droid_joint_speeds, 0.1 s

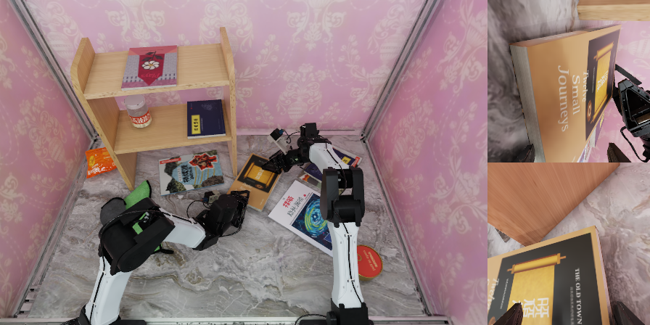R joints 2 144 118 -39 -52 -35, 550 -150 50, 22 80 -56, 81 -47 -35, 67. L joints -46 123 60 38 -14 -99, 399 -61 34, 78 -47 -42, 38 -18 90, 57. Camera -121 -53 877, 63 0 -78, 0 -100 0

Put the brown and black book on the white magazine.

[0.08, -0.47, -0.58, 0.44, 0.22, 0.00, 0.27, -0.08, -0.06, -0.11, 0.05, 0.07, -0.03, 0.37]
